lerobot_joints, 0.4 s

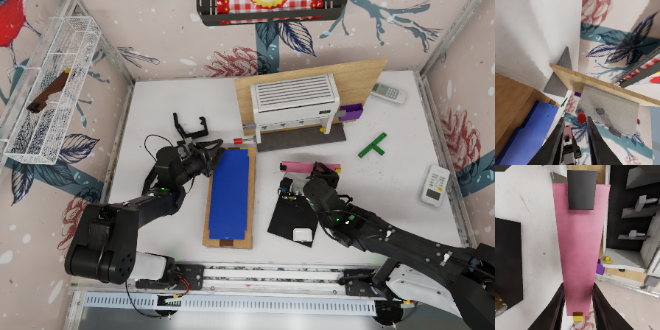R joints 48 75 30 8 39 -57, 300 -131 111, 88 4 -48, 48 -11 87, 36. L joints -8 91 27 46 34 -97, 374 159 122, 71 -66 -25, 37 4 93, 31. Camera 0 5 853, 39 8 -92, 3 -100 -8
{"right_j1.pos": 47.6, "right_j2.pos": 75.2, "right_j3.pos": 29.9, "right_j4.pos": 7.6, "right_j5.pos": 38.8, "right_j6.pos": -57.3, "right_grip.pos": 38, "left_j1.pos": -7.8, "left_j2.pos": 90.5, "left_j3.pos": 27.5, "left_j4.pos": 45.6, "left_j5.pos": 33.9, "left_j6.pos": -96.8, "left_grip.pos": 33}

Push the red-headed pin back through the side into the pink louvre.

{"right_j1.pos": 48.4, "right_j2.pos": 86.0, "right_j3.pos": 30.4, "right_j4.pos": 40.8, "right_j5.pos": 40.5, "right_j6.pos": -80.0, "right_grip.pos": 30, "left_j1.pos": -10.7, "left_j2.pos": 92.7, "left_j3.pos": 29.3, "left_j4.pos": 49.5, "left_j5.pos": 32.1, "left_j6.pos": -99.0, "left_grip.pos": 34}
